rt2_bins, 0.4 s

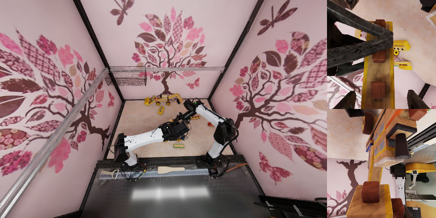R 249 -47 206, -30 75 -59, -93 -37 1, 43. L 234 -11 255, 83 -11 -55, -31 73 -61, 58. Camera -140 80 871, 64 -3 -77, -4 -100 0

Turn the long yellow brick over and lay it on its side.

0 128 128 128 128 128 128 255 129 128 127 128 127 128 97
